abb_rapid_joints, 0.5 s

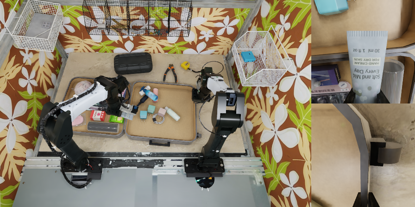R joints -3 107 73 -52 -9 3, 354 -294 52, 7 15 -99, -8 -98 -15, 9. L joints -32 96 74 -67 5 68, 247 132 107, -4 -7 -100, -98 18 3, 23. Camera -150 -43 958, 47 -2 -88, 0 -100 2
T_ROB_R: MoveAbsJ [-2.8,107.1,73.4,-51.8,-9.2,3.0], vmax, fine, tool0;
T_ROB_R: g_MoveTo 9.1;
T_ROB_L: MoveAbsJ [-32.4,96.2,73.6,-66.5,4.7,67.9], vmax, fine, tool0;
T_ROB_L: g_MoveTo 23.4;

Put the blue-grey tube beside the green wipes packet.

T_ROB_R: g_MoveTo 4.6;
T_ROB_L: MoveAbsJ [-19.9,92.5,64.1,-59.3,6.5,74.8], vmax, fine, tool0;
T_ROB_L: g_MoveTo 20.8;
